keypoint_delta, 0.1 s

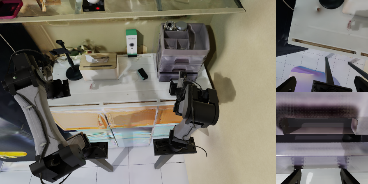R 234 764 537, 2 37 93, 100 0 -2, 63. L -340 577 346, -11 91 39, 96 0 27, 92. Camera 779, 0 85 52, 100 0 0

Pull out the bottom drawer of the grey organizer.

R501494458469511494526512495 L500500500504499501496500499
